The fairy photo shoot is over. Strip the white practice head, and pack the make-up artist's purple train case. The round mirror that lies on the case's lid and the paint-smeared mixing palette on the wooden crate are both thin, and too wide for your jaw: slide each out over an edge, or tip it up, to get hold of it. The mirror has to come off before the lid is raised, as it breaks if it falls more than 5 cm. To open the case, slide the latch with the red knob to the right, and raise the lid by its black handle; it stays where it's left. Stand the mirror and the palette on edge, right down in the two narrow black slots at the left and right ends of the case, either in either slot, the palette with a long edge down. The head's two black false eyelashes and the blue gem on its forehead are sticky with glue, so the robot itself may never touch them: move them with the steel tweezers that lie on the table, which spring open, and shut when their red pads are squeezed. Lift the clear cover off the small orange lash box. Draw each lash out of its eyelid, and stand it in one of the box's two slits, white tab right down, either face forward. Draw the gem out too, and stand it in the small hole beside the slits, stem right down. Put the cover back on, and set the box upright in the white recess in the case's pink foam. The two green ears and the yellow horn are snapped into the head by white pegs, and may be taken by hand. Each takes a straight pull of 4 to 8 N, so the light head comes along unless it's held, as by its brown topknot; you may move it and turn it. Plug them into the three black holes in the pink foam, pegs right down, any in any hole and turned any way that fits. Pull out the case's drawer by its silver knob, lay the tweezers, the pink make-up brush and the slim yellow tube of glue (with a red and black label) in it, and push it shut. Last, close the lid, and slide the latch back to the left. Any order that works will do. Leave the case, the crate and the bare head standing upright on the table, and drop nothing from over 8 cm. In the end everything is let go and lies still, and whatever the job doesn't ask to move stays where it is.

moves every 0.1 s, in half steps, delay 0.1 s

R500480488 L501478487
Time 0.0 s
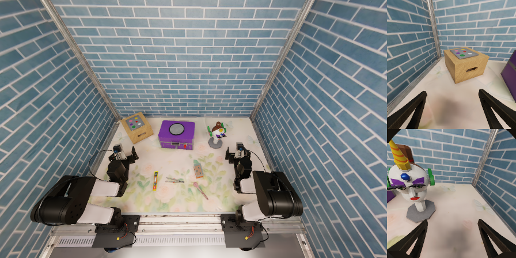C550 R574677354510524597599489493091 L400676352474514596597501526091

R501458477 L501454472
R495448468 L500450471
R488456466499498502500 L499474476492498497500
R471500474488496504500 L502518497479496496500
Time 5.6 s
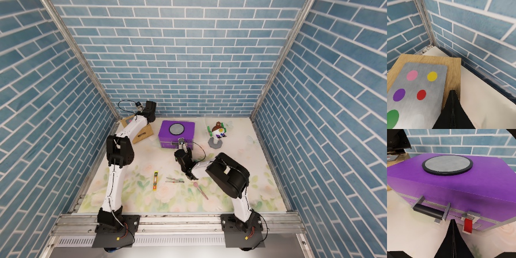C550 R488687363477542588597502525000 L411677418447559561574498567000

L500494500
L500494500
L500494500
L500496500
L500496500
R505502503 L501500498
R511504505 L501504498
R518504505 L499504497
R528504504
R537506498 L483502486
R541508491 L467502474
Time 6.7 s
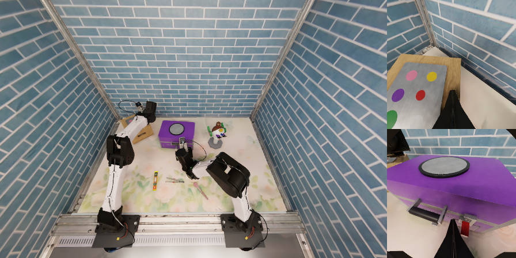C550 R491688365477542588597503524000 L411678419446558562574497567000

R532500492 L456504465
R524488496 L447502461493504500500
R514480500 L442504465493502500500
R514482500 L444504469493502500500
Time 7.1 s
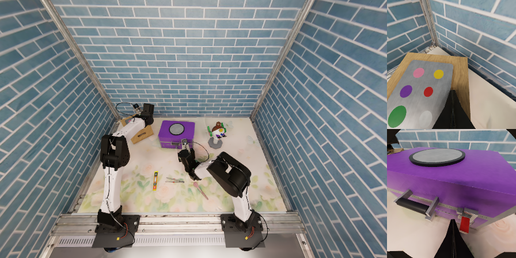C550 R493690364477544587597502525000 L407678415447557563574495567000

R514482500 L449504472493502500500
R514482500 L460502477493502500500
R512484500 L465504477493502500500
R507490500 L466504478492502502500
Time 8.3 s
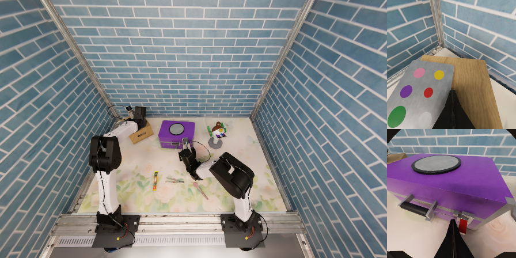C550 R494688364476542588597503525000 L399678409447557563575495566000

R503504499 L481502485493500500500
R503504499 L481502485493500500500
R503504499 L483502486493500500500
R503504499 L487502487493500500500
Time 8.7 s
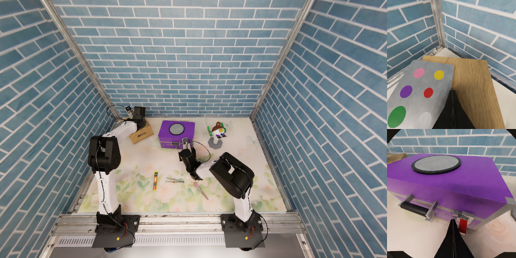C550 R494688364476542588597503525000 L397678409448557563575496566000

R503504499 L495502492
R503504499 L500502496
R503504499 L504502498
R503504499 L504502498
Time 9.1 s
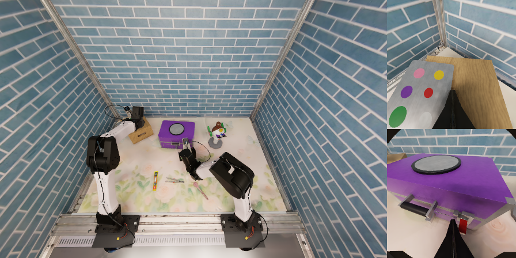C550 R494688364476542588597503525000 L396678408447559562575497566000

R503504499 L503502499
R503504499 L503502499
R503504499
R503504499
R503504499
R503504499
hold
R494490477 L508480503
R485478452 L513460506
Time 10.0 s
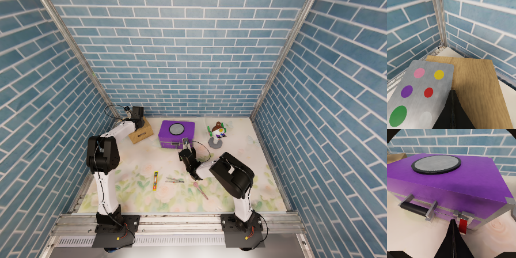C550 R494688363476542588597503525000 L396678407447559561575498566000

R493460452495496497500 L516440508
R494440465497490498500 L516424515507500500500
R509406487491478496500 L514440516510500499500
R520390494485466490500 L512462515510500499500
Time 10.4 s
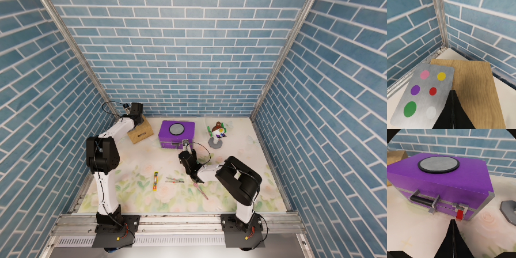C550 R496682358479545587597498524000 L396672407447561559575501566000

R521384516478452486500 L511478512510500499500
R504382534475438484500 L511476516513500499500
R475412553472428484500 L511474519516500498500
R457446556469422485500 L511472519516500498500
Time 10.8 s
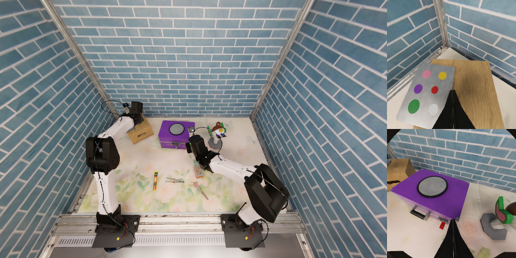C550 R505661366473550582594494535000 L396671406447563557575502566000

R439488561470422490500 L510472521516498498500
R428520568471426493500 L507474519514498500500
R423538572475432498500 L503480514512498500500
R421534575481438504500 L498492506504498500500
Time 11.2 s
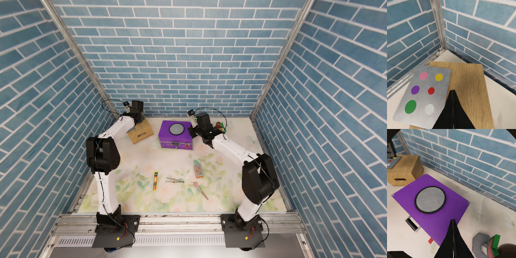C550 R504655384459561567582493557000 L398668408448560561575498566000

R423522572486444510500 L496500500
R427516569491450513500 L496502500
R436520551493456515500 L497504498
R443528537494462513500 L497504498
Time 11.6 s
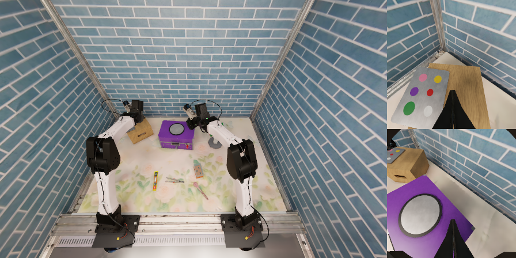C550 R497661401448566555571497571000 L398667409448559562575497566000

R452542512494468513500 L497508498
R458550499497474512500 L498508496
R463532491498478511500 L499508497
R465514492501482513500 L499508497
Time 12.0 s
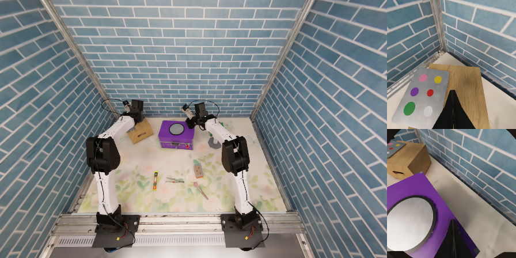C550 R495669405444567548565500576000 L398667409448559562575497566000

R467500495503484514500 L499508497
R467500495501484513500 L500506500
R468498494501484513500 L500506500
R468498494501484513500 L500504500
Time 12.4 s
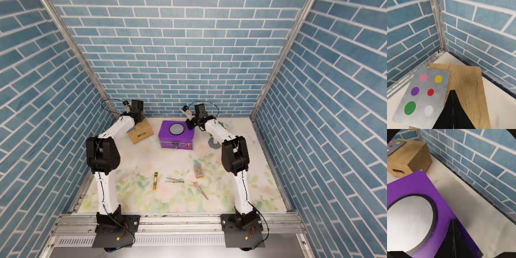C550 R494670405443567548564500577000 L398667409448559561575497566000

R470498495501486510500 L500506500
R477498495501488510500 L502506501
R482498495498492506500 L502504501
R489500495 L500504500
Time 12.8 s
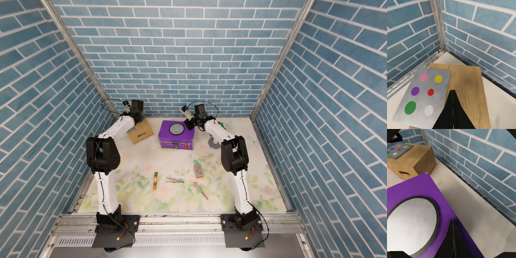C550 R492670405438564546560502580000 L398667409448559561575498566000

R494500498 L500504500
R501498498
R501500498
hold
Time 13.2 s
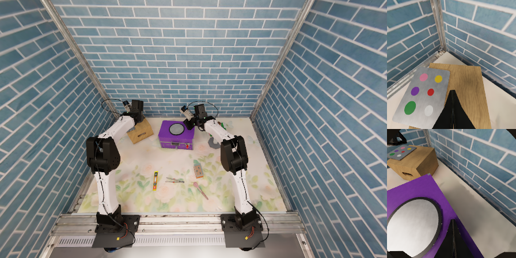C550 R490670405436563544559503581000 L398668409448559561575498566000

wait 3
R500504496
R497508493501500498500
R497508493
R497508493
R486508481
R473508468
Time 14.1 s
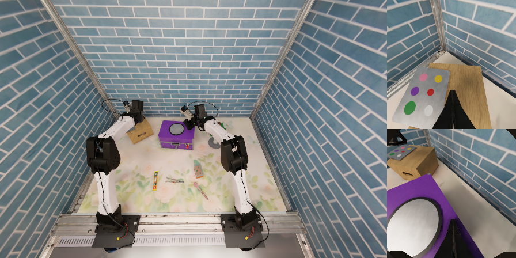C550 R490670405436563544559503581000 L398668409448559561575498566000

R464508456
R454508446
R451508442494500498500
R458508444493502500500
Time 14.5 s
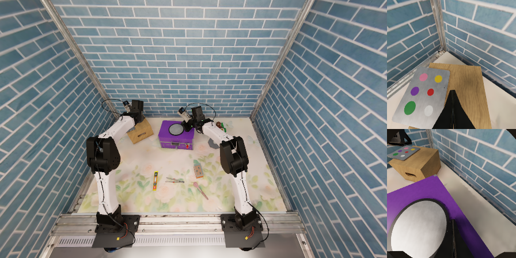C550 R486670401436562546558500581000 L398668409448559561575498566000

R463508447493502500500
R469508452491502499500
R473508457492502497500
R482506465492502497500
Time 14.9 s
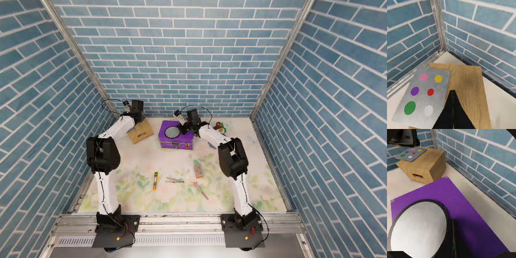C550 R480670396435561546558501581000 L398668409448559561575498566000

R487506468494502498500
R489506469494502498500
R486506467494502498500
R482506465492500497500
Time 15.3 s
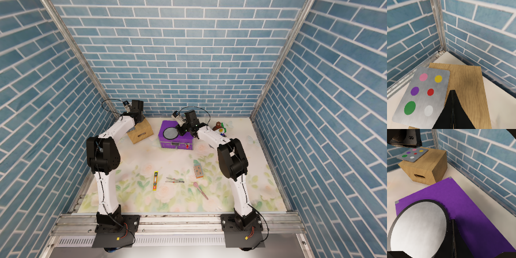C550 R478670394436561546559501581000 L398668409448559561575498566000

R482508465492500497500
R484506466492500497500
R492506471494500498500
R496506473494500498500
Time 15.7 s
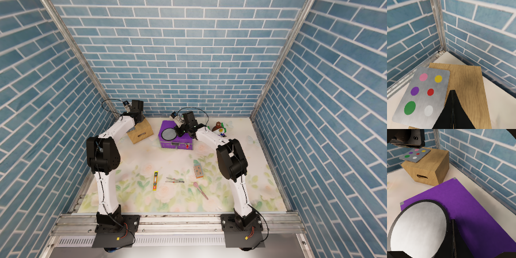C550 R476670392436561546559501581000 L398668409448559561575498566000

R499508476494500498500
R498506477492500497500
R498506477492500497500
R498506477492500497500
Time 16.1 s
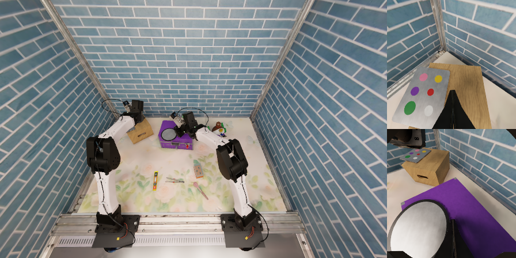C550 R475670391435561546559501581000 L398668409448559561575498566000

R500506478493500496500
R501506484495500497500
R503506492
R504506498
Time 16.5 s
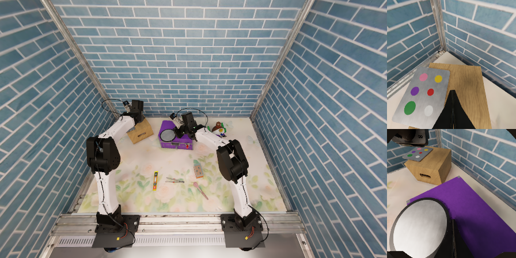C550 R475670389436562545559502581000 L398668409448559561575498566000

R504506500
R504506500
R504506500
R503506499
R503506499
R503506499
R502506501
R502506501
R502506501
R502504501
R507478504 L516482486512500493500
R512450508 L533464471523502486500
R516436501502502497500 L549456453536502478500
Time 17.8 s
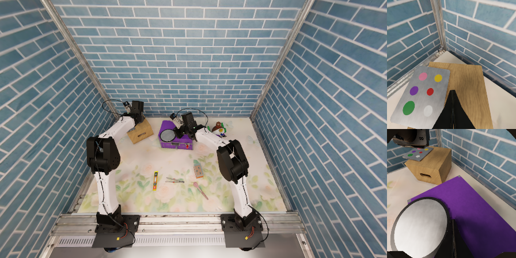C550 R475670388437564543559504581000 L398672406448561560575499567000

R518424495509502497500 L565424454550504470500
R520416480520506494500 L575410458564504463540
R526410467532508492500 L578420460569504456540
R528414446541510488532 L585438453570506450528
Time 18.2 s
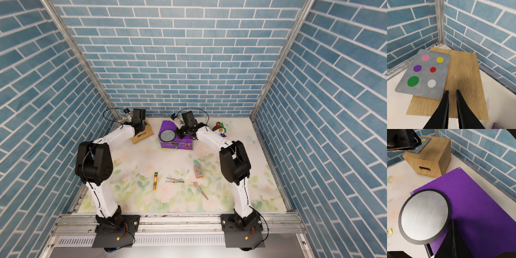C550 R481669382444572542561502579000 L408669395456555571574478563038

R525418440548510488532 L590446449569508445500
R526428441555514488521 L599444443572512437500
R528434449561516490500 L606438440576512430500
R531456451565520492500 L609438435577514421500
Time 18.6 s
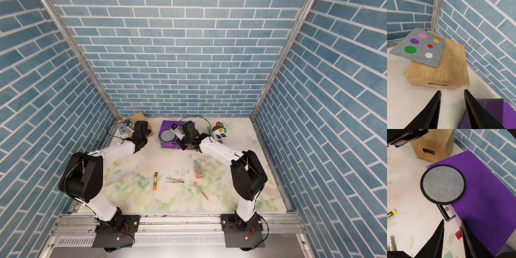C550 R486669365455575548561487578031 L420672384469546583569451553041

R531472451566522493500 L614440431574518415500
R531474449569524497500 L612448430570520410500
R529464447570526498500 L612452427568522406500
R510432488560522510500 L608458429563522407500
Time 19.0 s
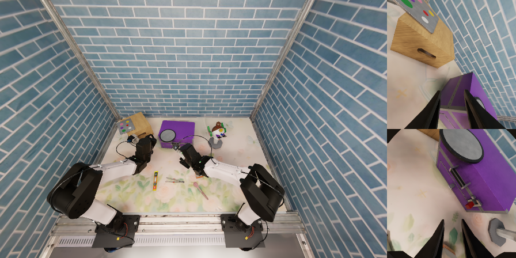C550 R495680346470572562559463571031 L438674370490529595550419530041

R494408524551518521500 L602462430558524407500
R479396551539514528500 L581470448548520419500
R480408546533510526500 L561472461538516430500
R481420537525506524500 L536454485532508447500
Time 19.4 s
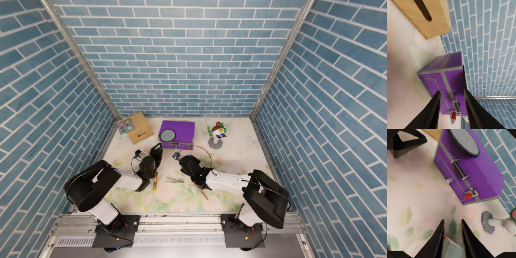C550 R497679341476564573561451563031 L454678358509512599520402510041

R480424535524504522500 L520446499528504461500
R480430530521504523500 L508450513520502473500
R481442526516502520500 L506464523514500483500
R481456519512502515500 L506474523509502489500
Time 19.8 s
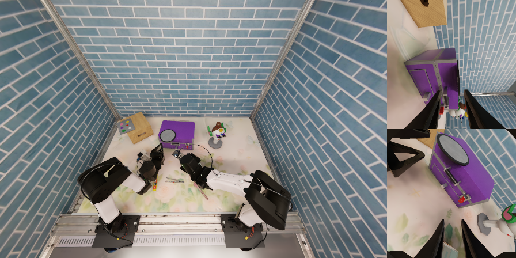C550 R496674343474558578564450558031 L457675357512501599504400500041

R485470512508500510500 L507476519508502491500
R491486506504500505500 L502480511507502493500
L507482507506502494500
L507482507506502494500
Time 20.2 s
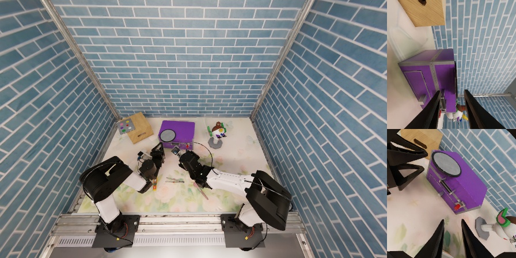C550 R495669345472552580567451556031 L457674359511499599502400499041

R499504497 L507484507505502496500
R499504497 L506486506505502496500
R499504497 L505492503
R499504497 L502496501
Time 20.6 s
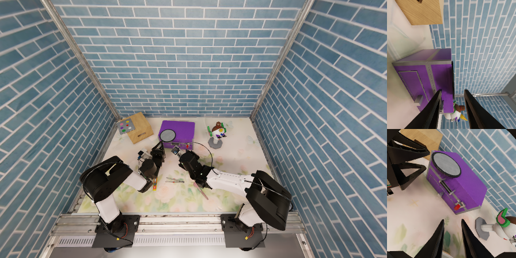C550 R494669345472552580567451556031 L458672360512497599500400497041

hold
R501504498
R501504498
R501504498
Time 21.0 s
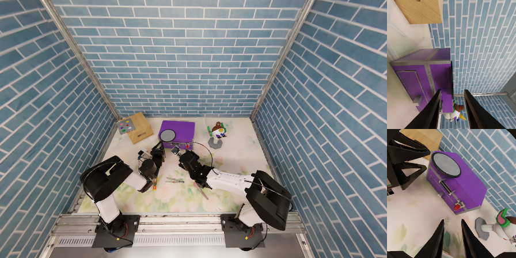C550 R494669345472552580567451556031 L458672360512496599499400496041

R501504498 L500502507
R501504498 L502502516
R501504498 L503504521
L503506521
L503506521
L503506521
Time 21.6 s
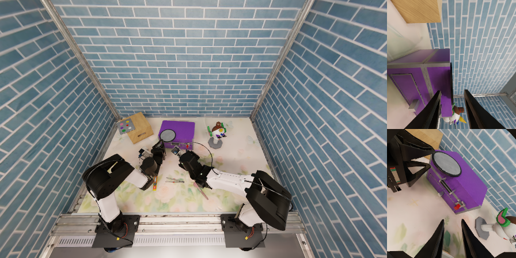C550 R495669345472553580567451556031 L458671363512495599499400495041

L505504522
L507508519
L505512515493502503500
L503514514493502503500
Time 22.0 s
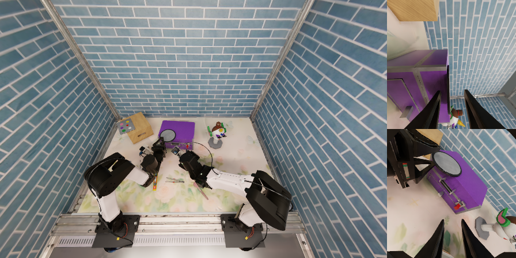C550 R495669345472553580567451556031 L458670367512493599498400494041

L504514517492502505500
L504514517495502504500
L505514510495502504500
L502516504494500506500
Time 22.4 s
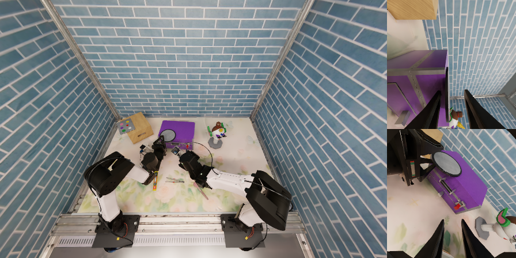C550 R495669345472553580567451556031 L459670369512494599497400494041

L503514499495500504500
L502512501495500504500
L502510501
L502510501
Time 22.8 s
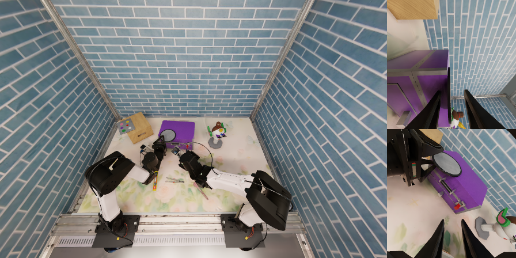C550 R495669345472553580567451556031 L459670369512495599498400495041

L503510499496500502464
L501506498496500502464
L501504498499500502482
hold
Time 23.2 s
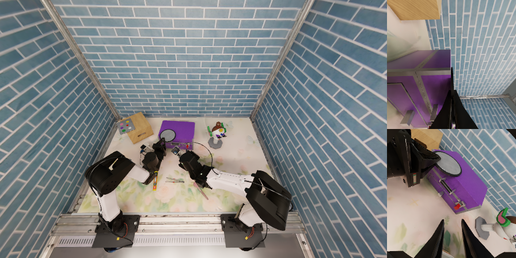C550 R495669345472553580567451556031 L459672369512496599499400496004

hold
hold
L500500500500500500496
hold
hold
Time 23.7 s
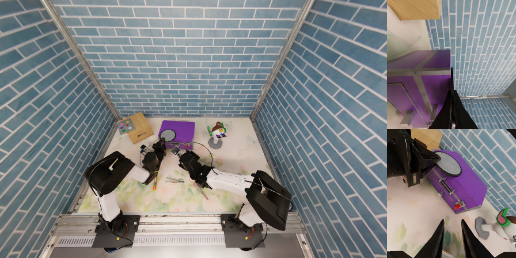C550 R495669345472553580567451556031 L459672369512496599499400496004

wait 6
L499470487
L499438476
L491420470498500511497
L483410468498502518497
L473438475489502543497
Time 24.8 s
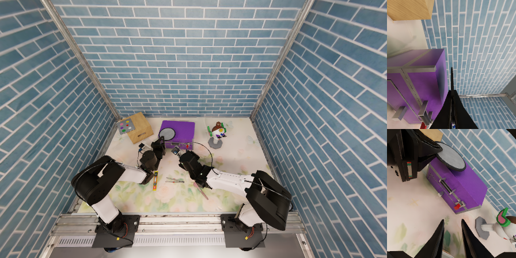C550 R495669345472553580567451556031 L458660367513495599500400495004

L467470481479502562497
L463486488472506580497
L458484494471508589497
L457480496471514593497
